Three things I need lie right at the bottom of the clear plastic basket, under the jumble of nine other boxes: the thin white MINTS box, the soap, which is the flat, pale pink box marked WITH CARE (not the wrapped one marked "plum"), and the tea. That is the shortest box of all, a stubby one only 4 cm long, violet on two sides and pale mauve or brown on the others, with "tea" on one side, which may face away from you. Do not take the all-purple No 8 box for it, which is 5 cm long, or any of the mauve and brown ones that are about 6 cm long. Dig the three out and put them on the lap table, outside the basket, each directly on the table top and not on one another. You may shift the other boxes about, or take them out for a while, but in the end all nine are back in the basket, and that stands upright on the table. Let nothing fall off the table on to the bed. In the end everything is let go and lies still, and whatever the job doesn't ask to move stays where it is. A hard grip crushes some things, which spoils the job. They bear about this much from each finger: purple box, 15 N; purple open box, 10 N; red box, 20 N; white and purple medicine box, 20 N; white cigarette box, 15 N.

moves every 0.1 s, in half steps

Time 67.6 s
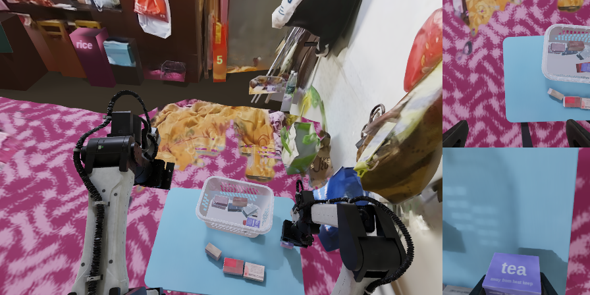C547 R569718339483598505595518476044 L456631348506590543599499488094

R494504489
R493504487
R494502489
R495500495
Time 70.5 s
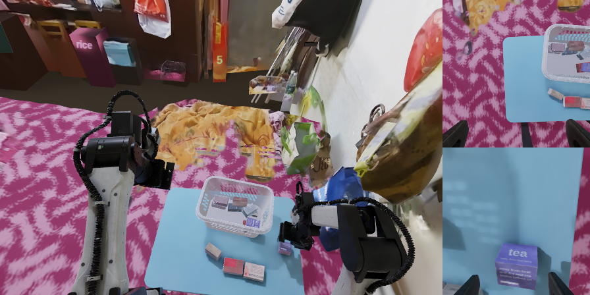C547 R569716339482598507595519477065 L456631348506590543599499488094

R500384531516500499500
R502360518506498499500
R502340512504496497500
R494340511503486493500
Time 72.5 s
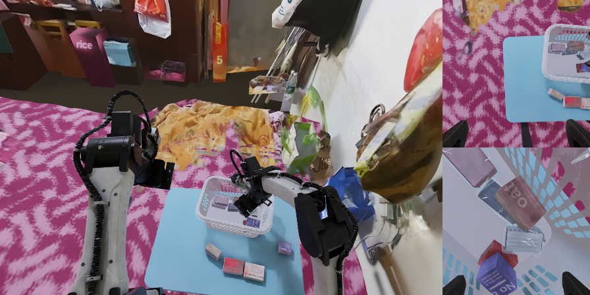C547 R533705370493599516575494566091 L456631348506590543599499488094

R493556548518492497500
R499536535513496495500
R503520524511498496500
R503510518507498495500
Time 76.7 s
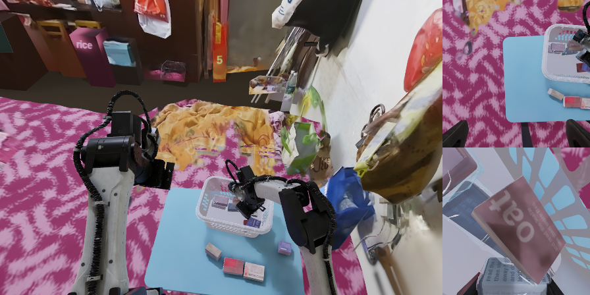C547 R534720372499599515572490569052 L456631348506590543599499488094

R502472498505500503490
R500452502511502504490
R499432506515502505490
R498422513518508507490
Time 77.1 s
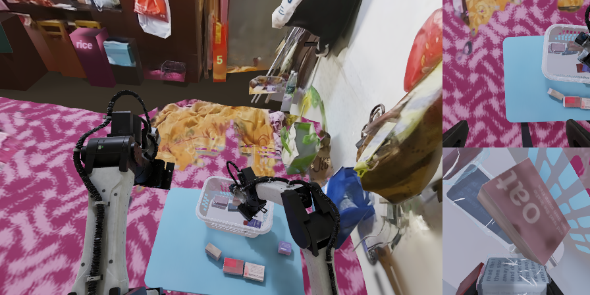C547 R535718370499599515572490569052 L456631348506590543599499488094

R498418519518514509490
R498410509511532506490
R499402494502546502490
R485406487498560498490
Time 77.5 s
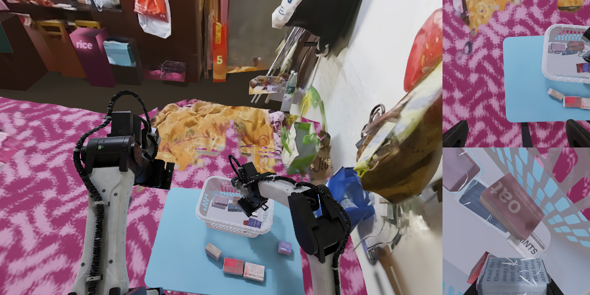C547 R534709370500598518580489559052 L456631348506590543599499488094

R469406490498568498490
R463426487500576498490
R467450478497580496490
R472486473495580493490
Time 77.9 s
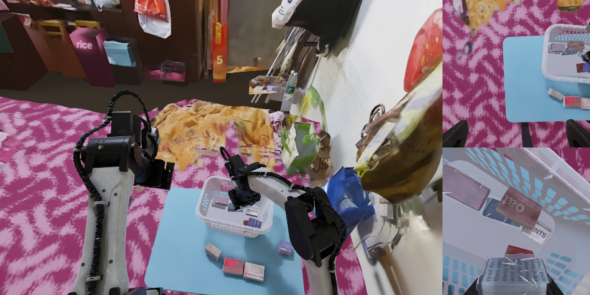C547 R526698369505598518594489532052 L456631348506590543599499488094

R474514472494578491490
R472548481494568491490
R467564490498560490490
R470576504503544493490
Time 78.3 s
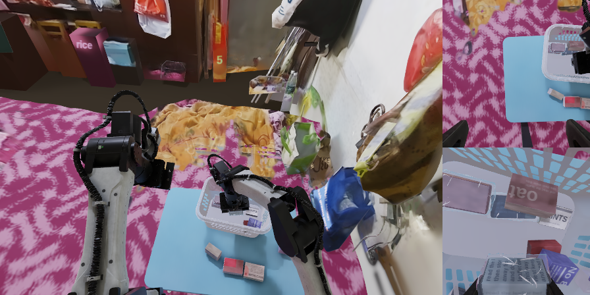C547 R519706365513598512599486504051 L456631348506590543599499488094

R476580511505532497490
R487570515508522498490
R493558524510516500490
R494534524510510500490
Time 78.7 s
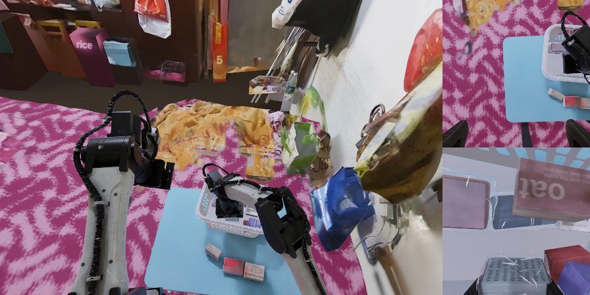C547 R517717365515598510599485496051 L456631348506590543599499488094

R497520517508508500490
R500510512506506499490
R502508510505504497490
R504508507504504497490
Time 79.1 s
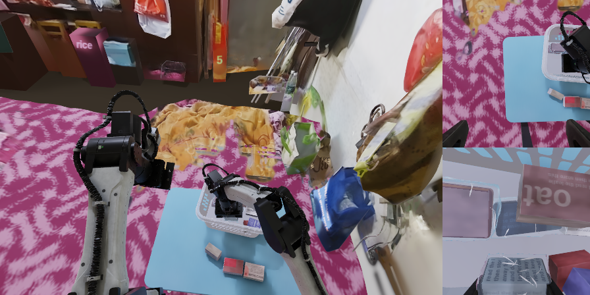C547 R517717366515598512599486494051 L456631348506590543599499488094

R504508507504504497490
R503508505
R503506504
R501504504
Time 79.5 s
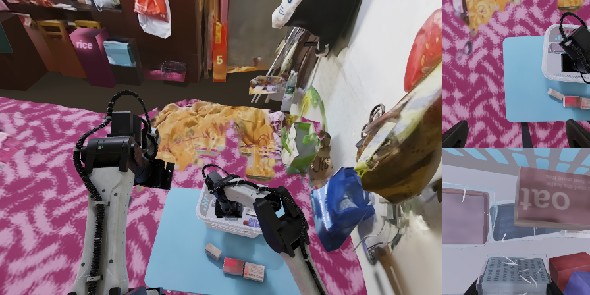C547 R517719366516598513599485493051 L456631348506590543599499488094

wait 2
R498496502
R498496502
R498496502
R498496502
R498496502
R498496502
R498496502
R502508498498500498490
R505522493495500497490
R506522491493500497490
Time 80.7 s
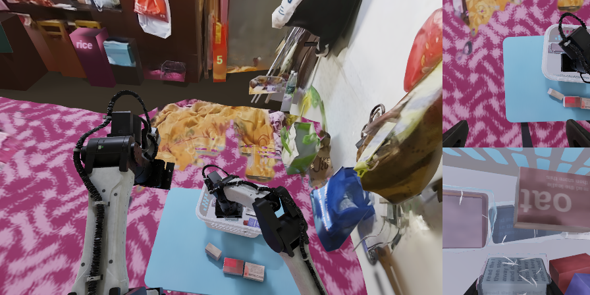C547 R517720366517598512598484492051 L456631348506590543599499488094

R506520491495500497490
R503510495
R502502498
R502504498498500498525
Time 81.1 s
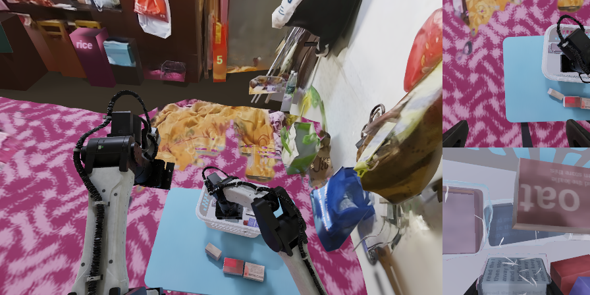C547 R518721365517598511598483493055 L456631348506590543599499488094

R501504496498500498525
R498486502502500502517
R495468507505500503500
R491450514509500506500
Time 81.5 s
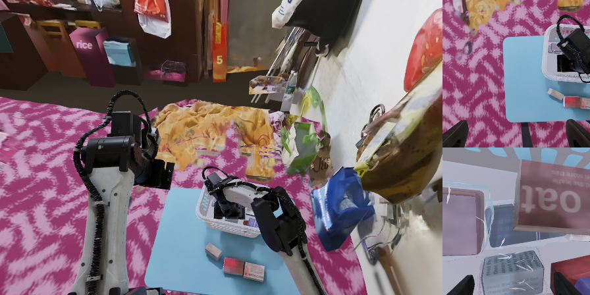C547 R518721366517598511598484493075 L456631348506590543599499488094

R487430519514500509500
R482390522512484508500
R477352527510468508500
R493362526503446504500
R515390515496430499500
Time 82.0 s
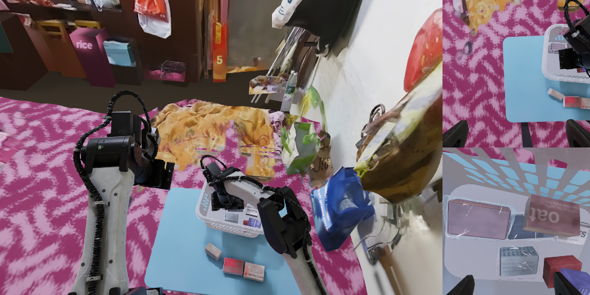C547 R514708371512597519599486506075 L456631348506590543599499488094

R540438498487420494476
R554470493482416493476
R562486494482414493487
R555490497485410495500
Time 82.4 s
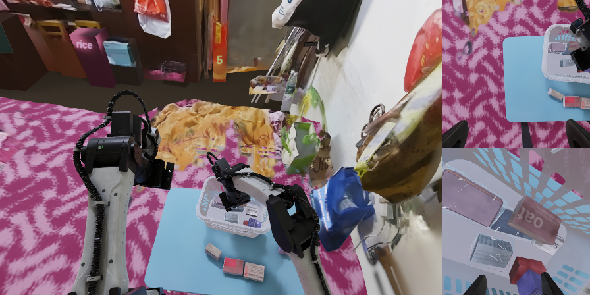C547 R522707371513598514589482542052 L456631348506590543599499488094

R542490506490408500500
R533488514493408504500
R532490516495408507500
R534492518497408507500
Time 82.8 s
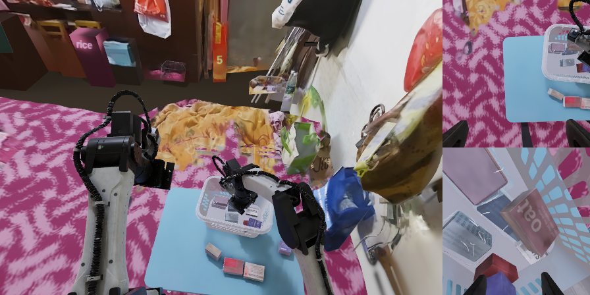C547 R529711371511599510564485575052 L456631348506590543599499488094

R534498518497412507500
R532500518500418508500
R530508517500434510500
R529520511500450508500
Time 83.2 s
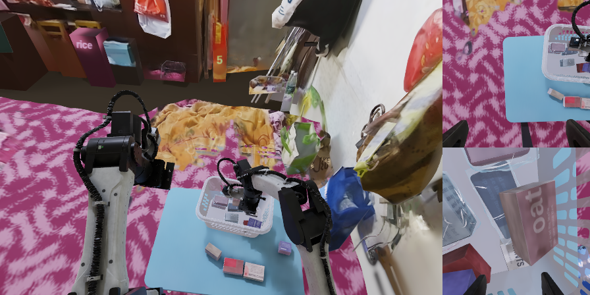C547 R536715373508599509535489593052 L456631348506590543599499488094

R518524517502466510500
R505530524502478512500
R499526515502486510500
R497524505498492509500
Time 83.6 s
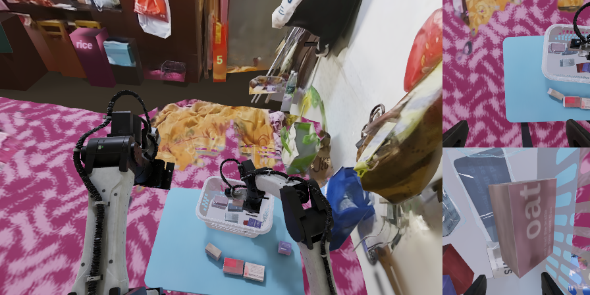C547 R538718376507599511527487596052 L456631348506590543599499488094

R496510503498494509500
R496504503500494510500
R496502503500496510500
R496504501498496511500
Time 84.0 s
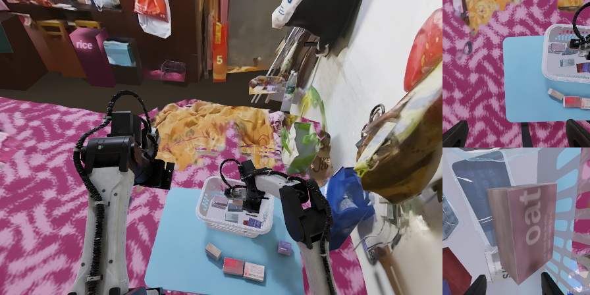C547 R537719377505599512525487596052 L456631348506590543599499488094

R500504498497498507500
R499504496
R499502494
R499502494
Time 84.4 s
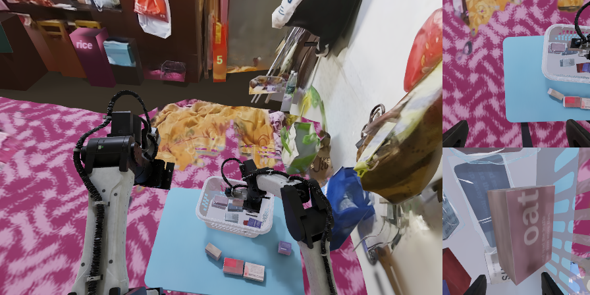C547 R537719377502599511525488596052 L456631348506590543599499488094

R501502496
R501502496
R501502496
R504516491498500498500
R506528487495502495500
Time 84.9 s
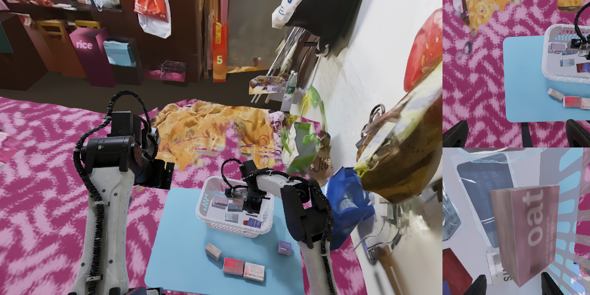C547 R537720376502599511525489596052 L456631348506590543599499488094

R507536484493502495500
R507540486491502496500
R506530489493502495500
R505520493
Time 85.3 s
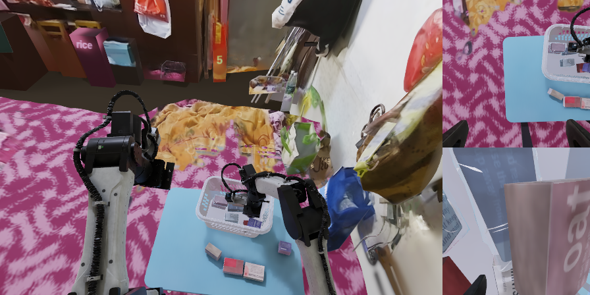C547 R538725374504600506525493597052 L456631348506590543599499488094

R502506500
hold
hold
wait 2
R501500504
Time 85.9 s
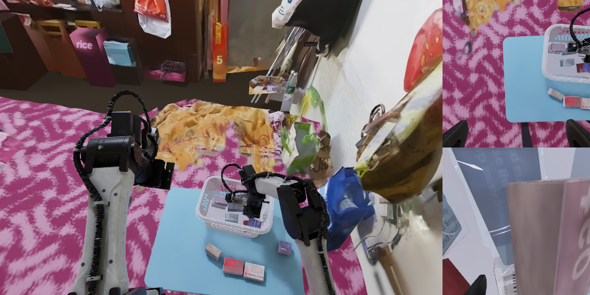C547 R538725374504600506525493597052 L456631348506590543599499488094

R501500504502500500482
R501498506502500500482
R501498506502502500490
R501498504
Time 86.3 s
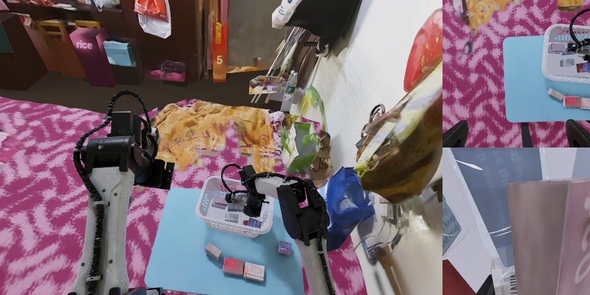C547 R538726374504600506525493597035 L456631348506590543599499488094

R501498504
R501498504
R501498504
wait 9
R500486500504498501500
R500472500506498501500
R500454498511498502500
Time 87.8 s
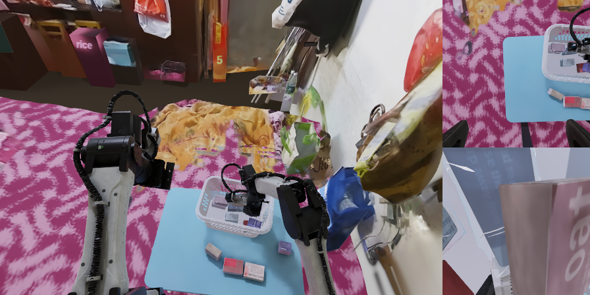C547 R538725374504600507525492596035 L456631348506590543599499488094

R501438496513498504500
R498420502518500507500
R494408513522500508500
R495390505518504507500
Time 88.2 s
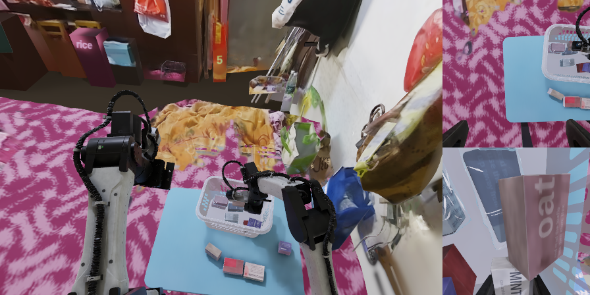C547 R538718375502599513526487596035 L456631348506590543599499488094

R498378492511506504500
R488360470505512503500
R478346451500516502500
R457348429498518502500
